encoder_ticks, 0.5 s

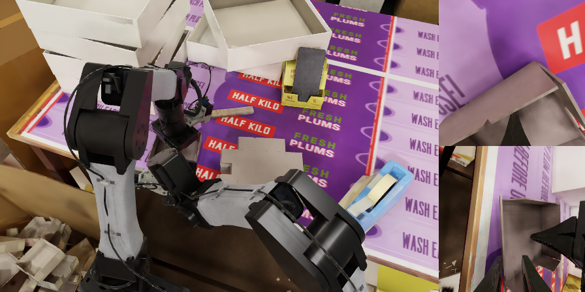R joints 67 128 78 8 21 -51, 270 264 33, 59 51 -62, 68 10 72, 24. L joints 10 112 70 -45 2 34, 351 287 15, 6 -2 -100, -41 -91 -1, 0. Camera -118 1 764, 55 21 -81, 35 -94 0
2813,3504,2939,2140,2282,1470,24,2162,3317,2848,1534,2066,2436,0

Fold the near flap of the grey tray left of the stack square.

2805,3499,2960,2141,2277,1465,24,2160,3326,2841,1534,2052,2435,0
